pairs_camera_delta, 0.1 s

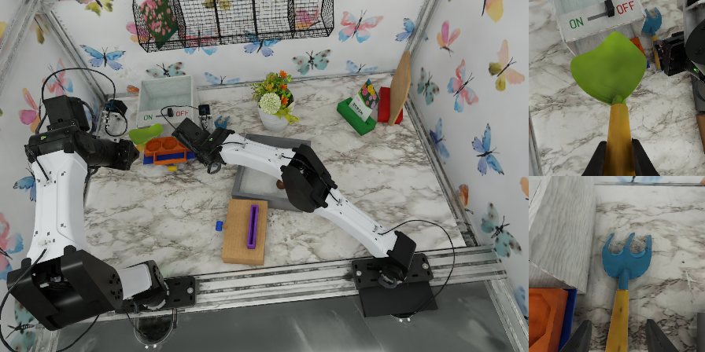R -165 -116 987, -9 -31 95, 99 -12 5, 49. L -329 -55 763, 15 -5 99, 98 17 -14, 23. Camera 860, -3 -51 -86

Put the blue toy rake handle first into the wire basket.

R: position x=-3 y=+12 z=+28 rotation rx=-0.7 ry=-0.8 rz=-0.8 grip=+1 | L: position x=+0 y=+0 z=+0 grip=-23
